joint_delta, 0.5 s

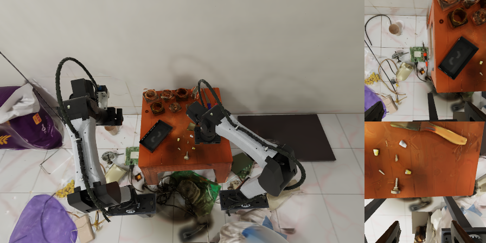R joints 39 84 76 -75 5 40, 221 -90 163, 14 0 -99, -2 -100 0, 60. L joints 13 78 97 -85 6 12, 274 293 292, 42 -2 -91, -2 -100 1, 93. Camera -145 10 949, 51 0 -86, -4 -100 -2

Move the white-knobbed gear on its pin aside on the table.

R584603505548464623491
